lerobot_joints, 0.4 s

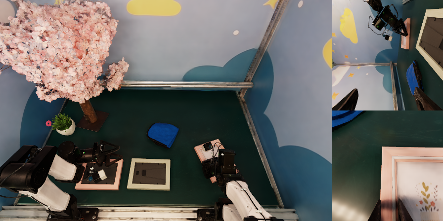R joints -2 53 11 -8 -15 -17, 237 -271 27, 63 24 -74, 35 -94 0, 24. L joints -2 94 11 89 81 83, 220 132 156, 12 -99 0, -2 0 -100, 83. Camera -130 -75 868, 64 0 -77, 1 -100 0
{"right_j1.pos": -2.1, "right_j2.pos": 53.1, "right_j3.pos": 10.6, "right_j4.pos": -7.6, "right_j5.pos": -14.7, "right_j6.pos": -17.1, "right_grip.pos": 26, "left_j1.pos": -1.8, "left_j2.pos": 93.8, "left_j3.pos": 10.9, "left_j4.pos": 89.3, "left_j5.pos": 81.5, "left_j6.pos": 83.3, "left_grip.pos": 89}

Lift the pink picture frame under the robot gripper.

{"right_j1.pos": -2.0, "right_j2.pos": 45.8, "right_j3.pos": 24.4, "right_j4.pos": -29.8, "right_j5.pos": -14.6, "right_j6.pos": -17.0, "right_grip.pos": 0, "left_j1.pos": -1.8, "left_j2.pos": 93.8, "left_j3.pos": 10.9, "left_j4.pos": 89.3, "left_j5.pos": 81.5, "left_j6.pos": 83.3, "left_grip.pos": 90}
